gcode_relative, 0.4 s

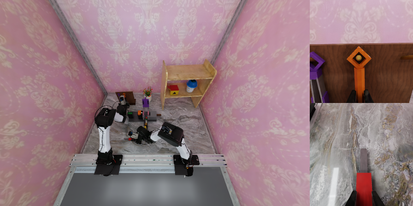R 162 149 14, 1 82 -57, 100 -5 -5, 20. L 549 262 138, 99 8 11, 7 -100 1, 11. Camera -111 -54 898, 62 0 -79, 0 -100 0

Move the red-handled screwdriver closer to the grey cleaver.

T1 G91 G1 X-0.4 Y0.3 Z-0.4 A-0.1 B0.2 C0.4 S7.0
T2 G91 G1 X0.0 Y0.0 Z0.0 A0.0 B0.0 C0.0 S0.0
